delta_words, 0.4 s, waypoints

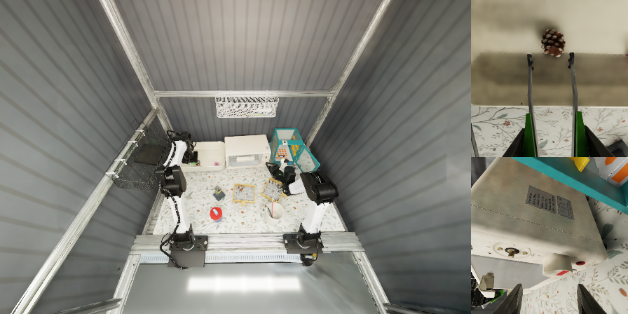R 224 785 564, -48 21 85, 44 90 3, 53. L -302 750 568, -2 99 15, 99 1 10, 48. Camera 882, -1 77 63, 100 1 0

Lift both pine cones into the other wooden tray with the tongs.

R tipaway 0 open 1 L right 2 down 3 tipright 1 close 2
